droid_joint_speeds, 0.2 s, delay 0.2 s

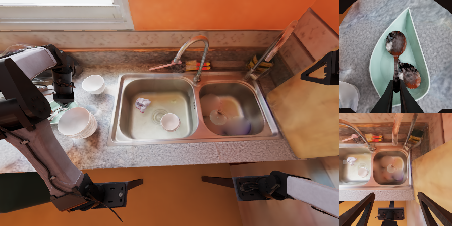R joints -14 75 99 -84 -6 -11, 273 -353 515, 50 0 -87, 0 -100 0, 92. L joints 18 134 108 -74 -31 -100, 367 521 236, -30 45 -84, 90 43 -8, 14. Camera 62 56 748, 44 -4 -90, -4 -100 2

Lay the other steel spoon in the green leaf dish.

[0.00, 0.00, 0.00, 0.00, 0.00, 0.00, 0.00, 0.00, -0.01, -0.01, 0.02, 0.00, -0.01, 0.72]
